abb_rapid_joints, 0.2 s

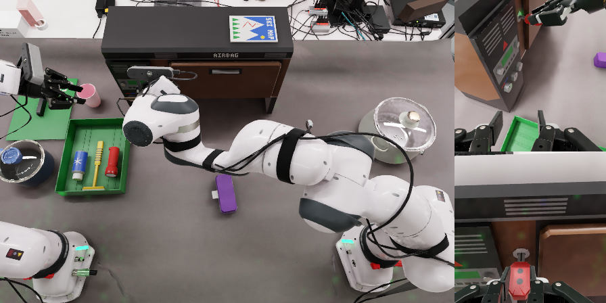R joints 73 49 -16 -62 -50 126 92, 514 179 300, 83 0 -55, 0 -100 -1, 28. L joints -15 -26 18 -149 -43 130 99, 448 427 319, 23 -63 -74, -94 -35 0, 47. Camera -57 0 1049, 39 -4 -92, -3 -100 3
T_ROB_R: MoveAbsJ [73.4,49.5,-15.6,-61.9,-50.0,125.8,91.8], vmax, fine, tool0;
T_ROB_R: g_MoveTo 27.6;
T_ROB_L: MoveAbsJ [-14.6,-26.2,18.2,-148.8,-43.2,130.0,99.1], vmax, fine, tool0;
T_ROB_L: g_MoveTo 47.2;

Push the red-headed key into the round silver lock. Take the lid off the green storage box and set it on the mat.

T_ROB_R: MoveAbsJ [71.4,51.2,-15.1,-59.0,-49.0,126.2,89.4], vmax, fine, tool0;
T_ROB_R: g_MoveTo 9.1;
T_ROB_L: g_MoveTo 47.5;
